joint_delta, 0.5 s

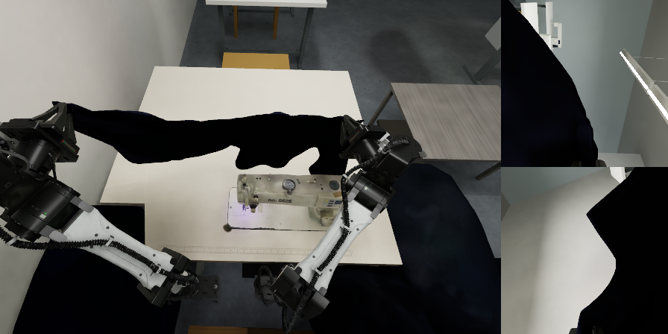R joints -39 75 87 -16 -55 106, 354 -282 483, 96 26 -4, -12 31 -94, 8. L joints 64 81 124 -42 65 -96, 251 332 604, 100 -2 1, -1 8 100, 8. Camera -83 -32 953, 52 0 -85, 2 -100 2

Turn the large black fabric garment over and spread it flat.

R528459460506573513492 L449368274725320389492
